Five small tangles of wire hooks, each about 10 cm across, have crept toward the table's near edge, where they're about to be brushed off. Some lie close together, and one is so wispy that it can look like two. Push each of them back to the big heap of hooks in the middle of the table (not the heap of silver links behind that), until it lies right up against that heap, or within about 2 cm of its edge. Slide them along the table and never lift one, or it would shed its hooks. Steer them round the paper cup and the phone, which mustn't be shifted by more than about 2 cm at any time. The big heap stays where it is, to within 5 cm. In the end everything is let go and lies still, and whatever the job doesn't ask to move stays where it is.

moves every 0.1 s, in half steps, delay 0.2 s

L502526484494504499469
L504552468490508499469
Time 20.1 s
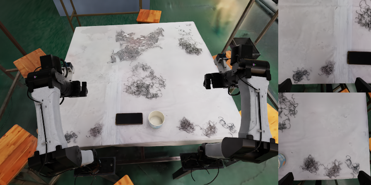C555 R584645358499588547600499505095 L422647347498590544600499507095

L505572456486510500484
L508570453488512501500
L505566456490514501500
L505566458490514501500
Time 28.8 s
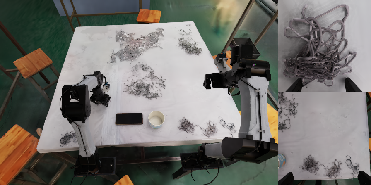C555 R584645358499588547600499505095 L433719374498600497593501464064

L528520570502540496500
L532526568503544494500
L539526583503552494500
L540530569503550494500
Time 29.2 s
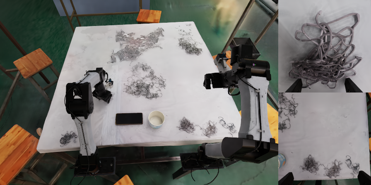C555 R584645358499588547600499505095 L435719381498600497588501452064

L529530544500534496500
L528528538500532496500
L528524536498532496500
L530524540498532496500
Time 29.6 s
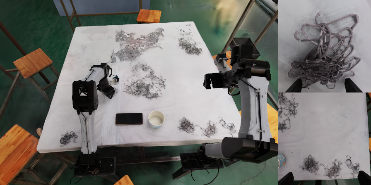C555 R584645358499588547600499505095 L439719391498600499574501433064

L525524529499526494500
L524528521501518494500
L522528519501514492500
L525528523501512492500
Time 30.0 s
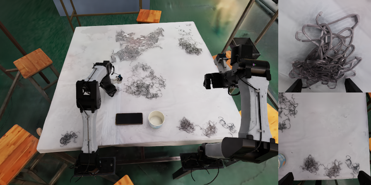C555 R584645358499588547600499505095 L441719395497600499565501424064

L529528524501512492500
L532526522501510490500
L530528522501510490500
L526528517501508490500
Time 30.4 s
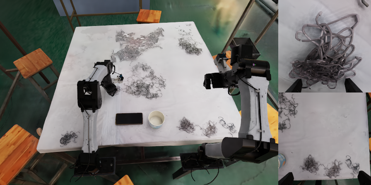C555 R584645358499588547600499505095 L443719397498600499561501421064

L522526515501506492500
L519528510501504492500
L519528510501502492500
L500500500500500500500
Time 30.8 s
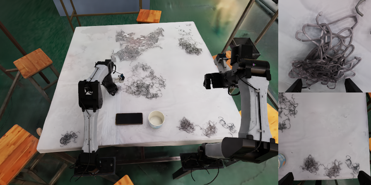C555 R584645358499588547600499505095 L444719398498600500560501420064

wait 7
L489490495502500500508
L476480485500500500508
L462448465500498500505
L452416448498496500500
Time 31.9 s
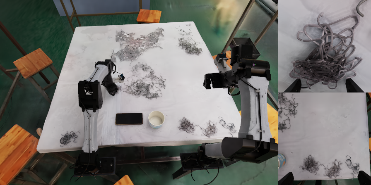C555 R584645358499588547600499505095 L443719398498600501559502419071

L439414432500494500500
L436418428504492498500
L440436425504492498500
L445456433506492499495
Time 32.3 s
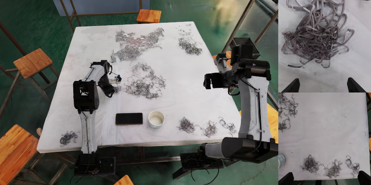C555 R584645358499588547600499505095 L437713388498600496561498421072

L447468437508494499495
L449470438510494499500
L447468439512494499500
L446464443512494499500
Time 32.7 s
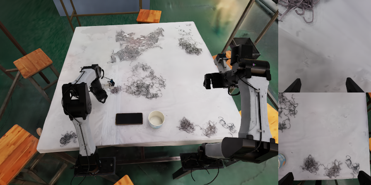C555 R584645358499588547600499505095 L429712374499600494564496424068

L446466443512494499500
L447470439510494499500
L447474433510496499500
L451474436510496499500
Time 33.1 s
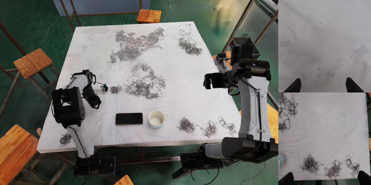C555 R584645358499588547600499505095 L420710363499600495568497427068

L451476436508496499500
L451476436508496499500
L451478434508496499500
L452478430508496499500
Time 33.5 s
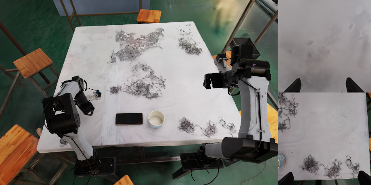C555 R584645358499588547600499505095 L412710351500600495571497429068

L452478430508498499500
L454480432506498499500
L454482430506498501500
L454484428506498501500
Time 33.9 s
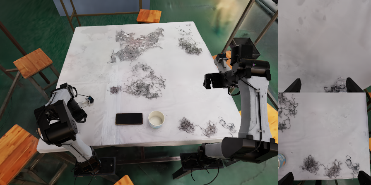C555 R584645358499588547600499505095 L404709339501600496574497433068

L456484428
L454484428506500501500
L454484428504500500500
L456486426504500500500
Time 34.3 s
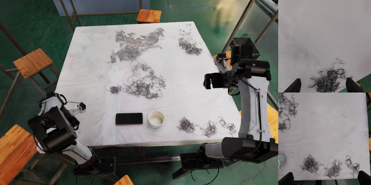C555 R584645358499588547600499505095 L397709329501600496576497436068

L457486424504500500500
L460488427504500500500
L464488433
L476488451
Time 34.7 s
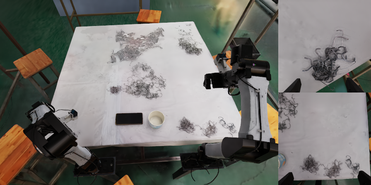C555 R584645358499588547600499505095 L388709316502600497580496440068

L486502466504504500500
L493512477
L494518483
L493518487
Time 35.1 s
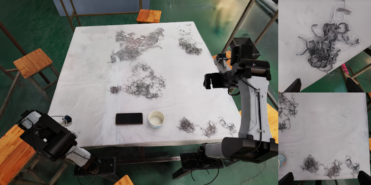C555 R584645358499588547600499505095 L384710309503600497579496439068

L493516489
L495516489
L497514490502498500500
L497514490
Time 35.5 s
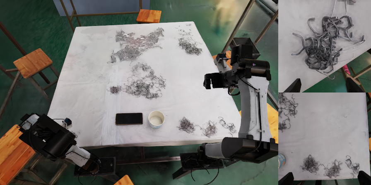C555 R584645358499588547600499505095 L383713308502600498579497439068

L497514488
L499510490
L501504492
L503498494
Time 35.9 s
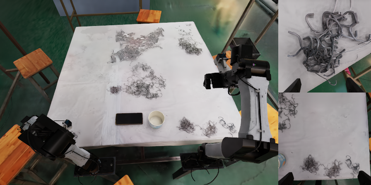C555 R584645358499588547600499505095 L382716307501600498579498439068

L503498494
L505498493
L505498495
L504498496
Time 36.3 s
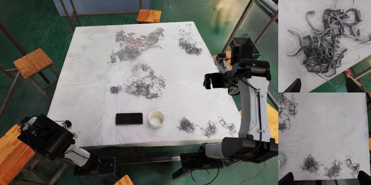C555 R584645358499588547600499505095 L382716306501600498579498439068

L504496498
L504496498
L504496498
L504496498
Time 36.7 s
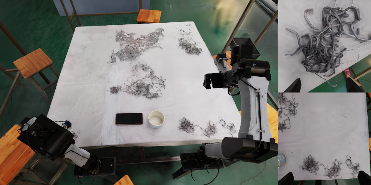C555 R584645358499588547600499505095 L382716306501600499579498439068

L502496498
hold
hold
hold
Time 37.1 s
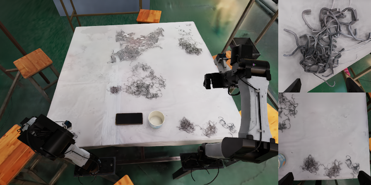C555 R584645358499588547600499505095 L382716306502600498580497439068

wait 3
L501510506
L505524513
L503532512
L497538512
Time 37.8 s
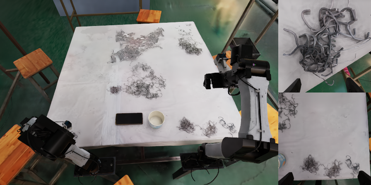C555 R584645358499588547600499505095 L383716305502600498580497439068

L496534516
L498528520
L507522529502500504500
L516520538
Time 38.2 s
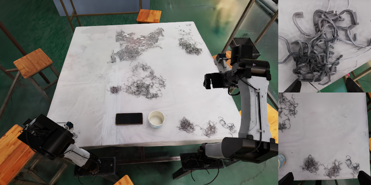C555 R584645358499588547600499505095 L384719306502600498580497440067

L528516550504504502500
L536520557504504498500
L545522560
L549524560503500494500
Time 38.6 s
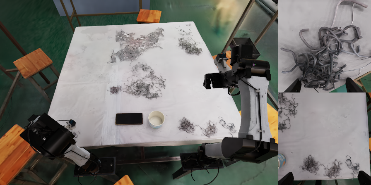C555 R584645358499588547600499505095 L386719311498600498578500437067

L552528558503498494500
L553526561503496492500
L555526563505494491500
L559520565505492491500
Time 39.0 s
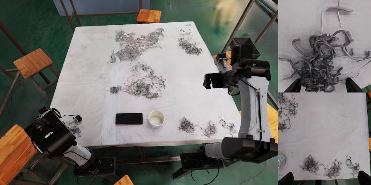C555 R584645358499588547600499505095 L392719319496600497575501433067

L562518572505492491500
L567522582505492491500
L558522575505492491500
L549516566505490493500
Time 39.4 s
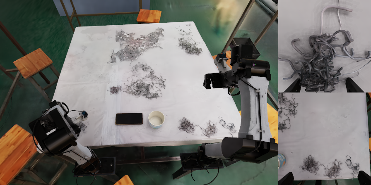C555 R584645358499588547600499505095 L399719327497600497573501432067

L563520584505492493500
L571524597505496493500
L560526575505492493500
L551530564503492492500
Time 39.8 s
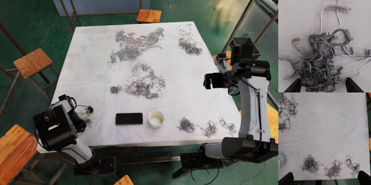C555 R584645358499588547600499505095 L407719336497600498571501430067

L560530575503494492500
L568532589505496495500
L564526574503500492500
L559522565503500492500
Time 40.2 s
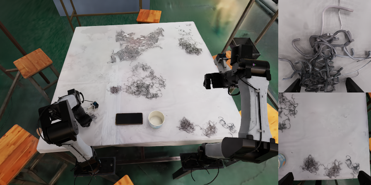C555 R584645358499588547600499505095 L411719342496600497572501430067

L567522578505502491500
L574522591505506493500
L568516574505508493500
L557514563503506494500
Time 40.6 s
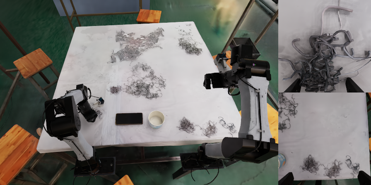C555 R584645358499588547600499505095 L420719352497600498568501426067

L555512561501512494500
L557512561500516496500
L556510557500524496500
L554514553498530498500
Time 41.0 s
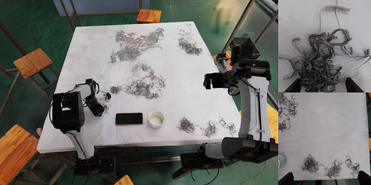C555 R584645358499588547600499505095 L428719360499600500563500422067

L554518551498534498500
L557518549498538500500
L561520545498536500500
L564524540498532500500
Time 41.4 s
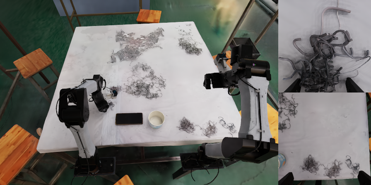C555 R584645358499588547600499505095 L436719368500600500550500414067

L566526534498520500500
L567526530498508500500
L571526528498488500500
L573528527498472498500
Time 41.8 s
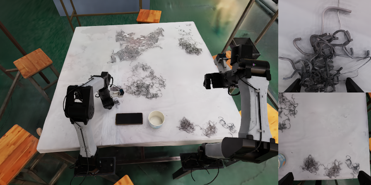C555 R584645358499588547600499505095 L445720373499600500538501408067

L554528520498474498500
L550526518496468498500
L546524520496464500500
L548522522498464500500
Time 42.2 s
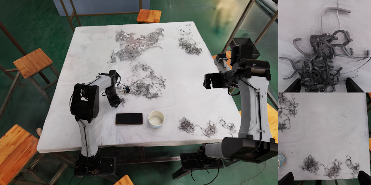C555 R584645358499588547600499505095 L453720375499600500546501411067

L540524517498472500500
L533522514498480500500
L526526515498486500500
L528526517498490500500
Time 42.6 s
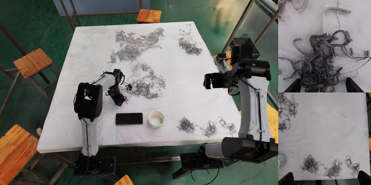C555 R584645358499588547600499505095 L458720377499600500558501419067

L528528519498492500500
L530528520498494500500
L530532520
L528532517
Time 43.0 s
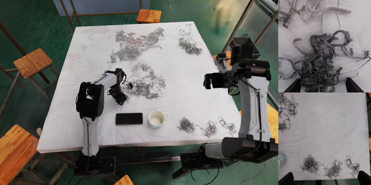C555 R584645358499588547600499505095 L460720379499600500561500421067

L523532513
L519532510
L517532508
L517534508
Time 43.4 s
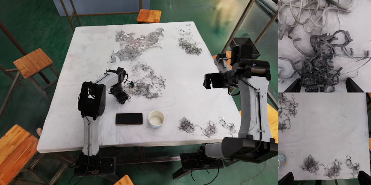C555 R584645358499588547600499505095 L461720380499600500562500422067

L500500500
hold
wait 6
L500502504
L500502504
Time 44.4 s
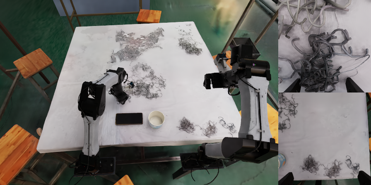C555 R584645358499588547600499505095 L461719380500600499562499422067

L500502504
L500502504
L500502504
L500502504
L498502504
L498502504
L500502504
hold
L500502504
L498502504
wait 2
R508524483496498500477 L491494493502500502508
R516546466490496501477 L484488486502500502508
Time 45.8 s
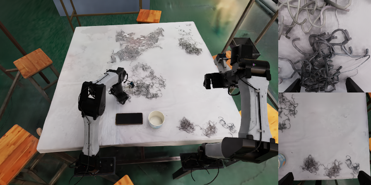C555 R584645358499588547600499505095 L462719380500600498562499422067

R520562452486494500488 L476482479500500500505
R518560448488490501500 L475460473502494498500
R516558448490486499500 L469438470505486495500
R516556450492484501500 L467420470507480493500
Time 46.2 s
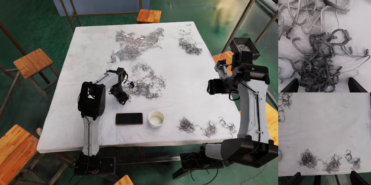C555 R588654352499592539600499504072 L461720379500600500562500421075

R516558452490484501500 L467410470509474491500
R514560451490482501500 L472412466512470487500
R512560453490482501500 L474424461510470487500
R514562451490482499500 L471432454510468487520
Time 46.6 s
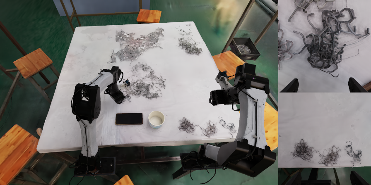C555 R592665343498595531600500508072 L455711377501600504569502428075

R514562451490482499500 L471434458512466485520
R514562451488484499500 L471438458512468485510
R516562452488484499500 L472436462516468486500
R516562450488484499500 L472438464516468486500
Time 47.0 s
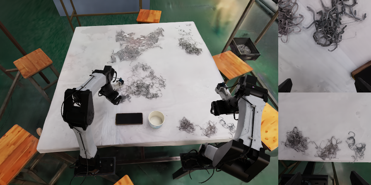C555 R595674336496597524599501511072 L450705372504600507578501438094

R518562448488484499500 L474440465516468486500
R518564446486484496500 L472440466518468488500
R520566446484482496500 L472442464518468488500
R520564446484482496500 L472444464518468488500
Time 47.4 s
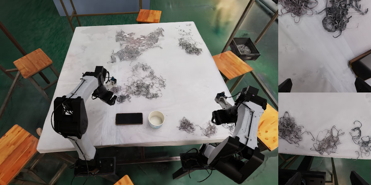C555 R598686327495598517599502515072 L444697366506599515588501452094

R520568452485484494500 L472444466520468488500
R519576458483484494500 L470444464519468490500
R515578461482484496500 L472446464519468490500
R513582473484486496500 L472446464519468492500
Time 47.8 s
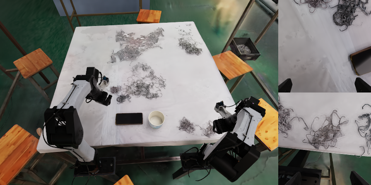C555 R601697320496600509598503520072 L438691362506597522594502467094

R510586483487488494500 L470448464519468492500
R507586491489490495500 L470452462519470492500
R507556495493492495500 L467448458519466494500
R508526501496494496500 L465448456519466494500
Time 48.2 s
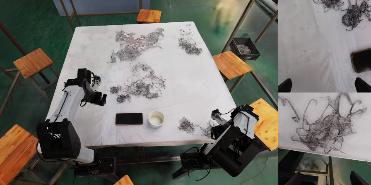C555 R602711316496600500597504524072 L433684358504595532598502482094

R506506503500496496500 L471454458517470494500
R498504496 L474462461513476495500
R493504491496496502500 L480470463508482497500
R491504489494496503500 L484474466506486497500
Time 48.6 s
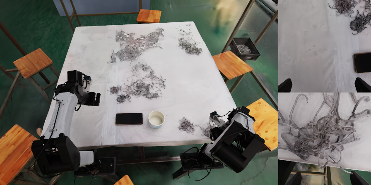C555 R604714317499600501597501525072 L427677353500592540600502496094

R489504489494496503500 L486476468506488499500
R491502489496498504500 L489476473506490499500
R491502491 L491476475506492499500
R493502491 L491476477506492499500
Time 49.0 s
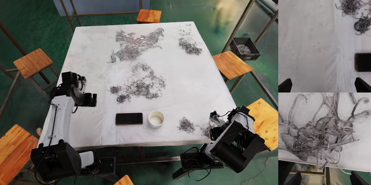C555 R604715317499600500596501527072 L424674351498591541600501502094

R495500493 L490474479508492499500
R496500496 L492470481510494499500
L496472485510496499500
L499474488510498499500
